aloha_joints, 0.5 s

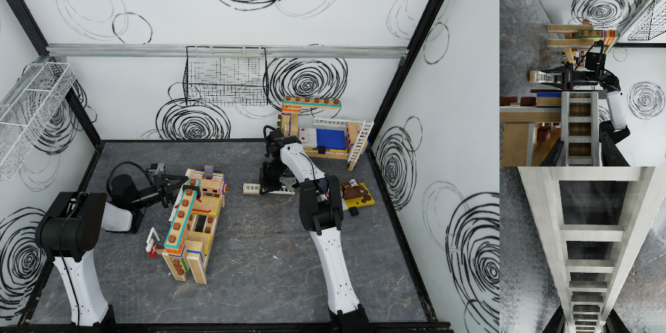R joints 15 149 133 -69 -21 106, 489 -116 21, 0 36 -93, -100 0 0, 31. L joints -2 117 46 69 63 -89, 421 140 144, 42 -91 0, 1 0 100, 31. Camera -131 -49 897, 64 -2 -77, -1 -100 1
[-0.034, 2.046, 0.806, 1.204, 1.093, -1.555, 0.35, 0.258, 2.607, 2.327, -1.197, -0.364, 1.846, 0.35]

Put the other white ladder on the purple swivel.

[-0.034, 2.046, 0.806, 1.204, 1.093, -1.555, 0.00, 0.276, 2.357, 2.042, -1.029, -0.319, 1.586, 0.00]
